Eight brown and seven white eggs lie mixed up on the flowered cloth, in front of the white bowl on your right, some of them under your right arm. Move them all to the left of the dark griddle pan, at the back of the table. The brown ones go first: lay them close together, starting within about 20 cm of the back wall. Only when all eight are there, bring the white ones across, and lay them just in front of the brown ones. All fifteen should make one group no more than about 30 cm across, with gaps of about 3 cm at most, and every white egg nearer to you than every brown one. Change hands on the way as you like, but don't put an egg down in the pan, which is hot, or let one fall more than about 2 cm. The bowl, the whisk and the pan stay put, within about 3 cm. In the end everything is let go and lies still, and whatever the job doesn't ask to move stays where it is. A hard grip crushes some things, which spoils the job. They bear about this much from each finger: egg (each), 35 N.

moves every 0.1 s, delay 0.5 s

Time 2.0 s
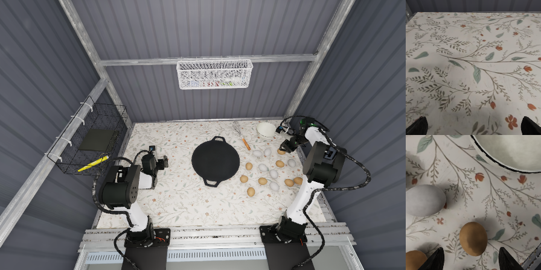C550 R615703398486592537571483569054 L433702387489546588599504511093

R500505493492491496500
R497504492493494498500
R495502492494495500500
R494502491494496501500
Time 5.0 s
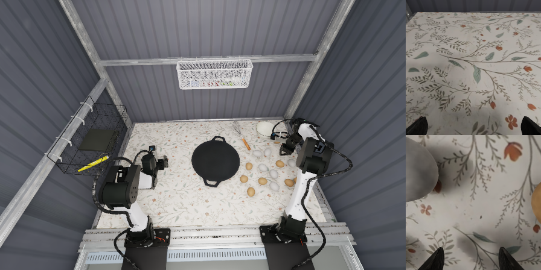C550 R618716396490599514551493586053 L433702387489547588599504511093

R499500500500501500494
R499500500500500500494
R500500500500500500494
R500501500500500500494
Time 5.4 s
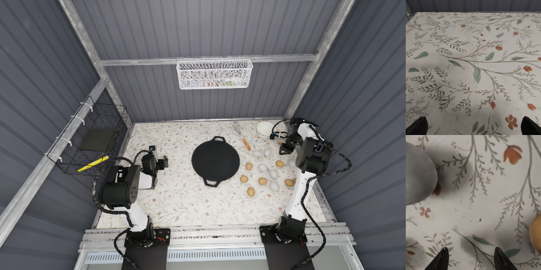C550 R618717397490599513551494586045 L433702387489547588599504511093

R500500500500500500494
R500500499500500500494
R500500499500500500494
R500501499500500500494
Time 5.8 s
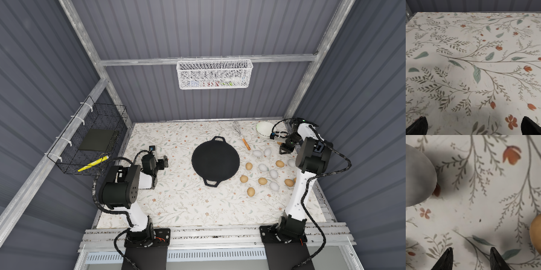C550 R617717397490599513552494585036 L433702387489547588599504511093

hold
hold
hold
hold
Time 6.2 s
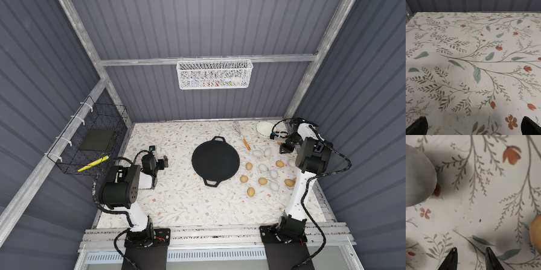C550 R617717397490599513552494585027 L433702387489547588599504511093

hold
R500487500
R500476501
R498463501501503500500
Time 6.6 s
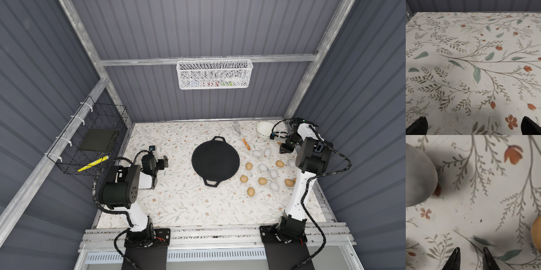C550 R617717397490599513552494585023 L433702387489547588599504511093

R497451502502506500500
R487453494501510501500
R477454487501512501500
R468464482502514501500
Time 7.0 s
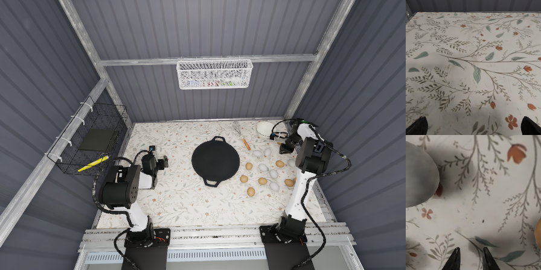C550 R617717396489599512552495585023 L433702387489547588599504511093

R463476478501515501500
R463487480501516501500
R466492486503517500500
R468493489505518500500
